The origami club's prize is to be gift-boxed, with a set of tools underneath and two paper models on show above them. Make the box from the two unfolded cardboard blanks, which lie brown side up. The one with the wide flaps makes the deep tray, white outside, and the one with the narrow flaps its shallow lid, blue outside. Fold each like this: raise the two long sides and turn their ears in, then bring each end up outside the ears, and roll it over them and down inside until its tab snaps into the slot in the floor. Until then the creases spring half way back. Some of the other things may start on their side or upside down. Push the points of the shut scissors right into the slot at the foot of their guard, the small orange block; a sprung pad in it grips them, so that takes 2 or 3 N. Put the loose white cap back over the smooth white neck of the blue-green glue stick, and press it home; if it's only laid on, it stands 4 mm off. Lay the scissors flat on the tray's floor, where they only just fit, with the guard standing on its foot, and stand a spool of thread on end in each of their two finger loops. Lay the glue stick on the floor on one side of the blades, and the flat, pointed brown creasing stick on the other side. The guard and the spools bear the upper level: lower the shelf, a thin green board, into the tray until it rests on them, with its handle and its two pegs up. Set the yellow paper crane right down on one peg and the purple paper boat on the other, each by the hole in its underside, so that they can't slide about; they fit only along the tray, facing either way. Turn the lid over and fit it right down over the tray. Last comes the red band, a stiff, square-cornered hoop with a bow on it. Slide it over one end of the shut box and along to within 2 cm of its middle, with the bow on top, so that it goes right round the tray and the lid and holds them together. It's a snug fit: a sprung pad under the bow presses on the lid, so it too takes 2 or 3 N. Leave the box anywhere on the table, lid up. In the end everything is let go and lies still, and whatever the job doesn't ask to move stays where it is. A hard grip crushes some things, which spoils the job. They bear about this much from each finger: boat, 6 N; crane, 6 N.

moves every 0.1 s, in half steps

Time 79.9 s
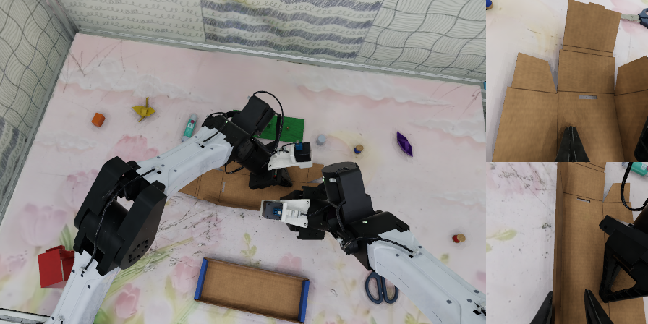C569 R527681291444577531511470595030 L532689307568568473487476404000

R504504514 L491520491498500510500
R503500510 L491520491498500510500
R501498508 L491520491500500510500
R501496508 L491520491498500510500
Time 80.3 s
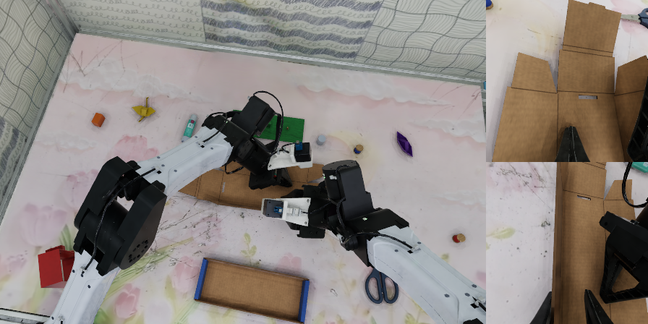C569 R527682292444578530511471595030 L532689307568568473487476404000

R501496508 L491520491498500510500
R501496508 L491518491500500510500
R501496508 L491520491498500510500
R501496508 L491520491498500510500
R501498506 L491518491498500510500
R501498506 L491520491498500510500
R501498506 L491520491498500510500
R501498506 L491520491498500510500
R501498504 L491520491498500510500
R501498504 L491520491498500510500
R501498504 L491520491498500510500
R501498504 L491518491498500510500
R501498504 L491520491498500510500
R501498504 L491520491498500510500
R501498504 L491520491498500510500
R499500494500500500494 L491518491498500510500
R498502484498500500494 L491520491498500510500
